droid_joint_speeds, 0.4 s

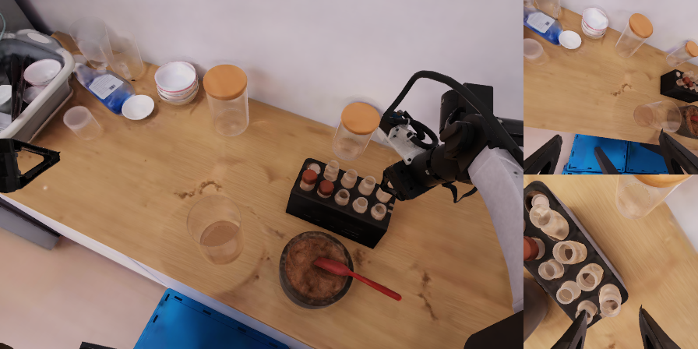R joints 1 113 101 -64 -10 -37, 436 -194 147, 26 19 -95, 63 -77 1, 49. L joints 50 89 102 -87 43 40, 279 385 310, 65 -27 -71, -5 -95 31, 92. Camera 102 9 703, 47 9 -88, 19 -98 0

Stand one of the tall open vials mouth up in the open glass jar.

[0.00, 0.02, -0.05, 0.08, 0.00, 0.00, 0.48, 0.00, 0.00, 0.00, 0.00, 0.00, 0.00, 0.00]
